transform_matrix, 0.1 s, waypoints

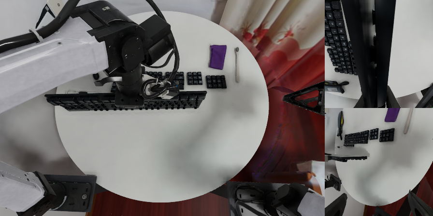R 236 -313 196, 37 59 -71, 13 -80 -59, 91. L 261 87 138, 7 9 -99, -100 -4 -8, 21. Camera 62 -7 558, 38 3 -93, 4 -100 -2
right matrix: 0.919 0.132 0.371 0.236 -0.125 -0.795 0.593 -0.313 0.373 -0.592 -0.715 0.196; gripper: 0.091
left matrix: 0.047 -0.996 0.074 0.261 -0.995 -0.040 0.088 0.087 -0.085 -0.078 -0.993 0.138; gripper: 0.021

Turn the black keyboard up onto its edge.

right matrix: 0.931 0.088 0.354 0.233 -0.124 -0.835 0.535 -0.322 0.342 -0.543 -0.767 0.190; gripper: 0.092
left matrix: 0.085 -0.996 -0.002 0.274 -0.996 -0.085 0.006 0.075 -0.006 0.002 -1.000 0.162; gripper: 0.000
